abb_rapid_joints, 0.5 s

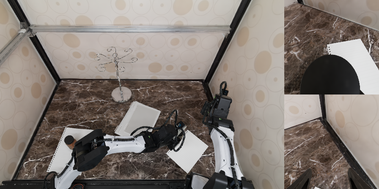R joints -17 67 54 -24 10 7, 333 -441 222, 70 -39 -60, -49 -87 0, 65. L joints -69 129 93 0 -9 -6, 242 -262 94, 43 -70 -57, -85 -52 0, 42. Camera -124 -57 886, 64 -2 -77, -1 -100 1
T_ROB_R: MoveAbsJ [-17.4,66.5,54.0,-24.1,9.8,6.6], vmax, fine, tool0;
T_ROB_R: g_MoveTo 65.4;
T_ROB_L: MoveAbsJ [-69.3,128.6,93.2,0.1,-8.8,-5.9], vmax, fine, tool0;
T_ROB_L: g_MoveTo 42.4;

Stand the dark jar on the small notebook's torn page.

T_ROB_R: g_MoveTo 65.5;
T_ROB_L: MoveAbsJ [-72.4,137.8,106.9,-1.0,-1.0,-0.5], vmax, fine, tool0;
T_ROB_L: g_MoveTo 32.6;
